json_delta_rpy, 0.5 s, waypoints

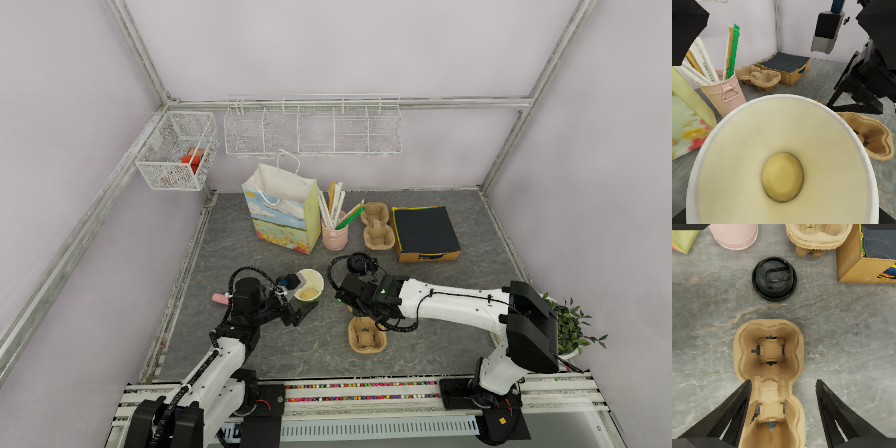R 224 -36 100, 49 -5 -87, 0 -100 6, 68. L 239 147 123, 52 -78 -35, -84 -55 -4, 77. Camera -119 76 875, 63 -2 -78, -3 -100 0

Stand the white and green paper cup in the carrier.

{"right": {"position": {"x": 71.0, "y": -13.1, "z": 33.3}, "rotation": {"roll": 3.3, "pitch": -1.9, "yaw": 2.1}, "grip": 0.90}, "left": {"position": {"x": -45.6, "y": -14.2, "z": 21.3}, "rotation": {"roll": 0.9, "pitch": 4.2, "yaw": 12.7}, "grip": 0.83}}
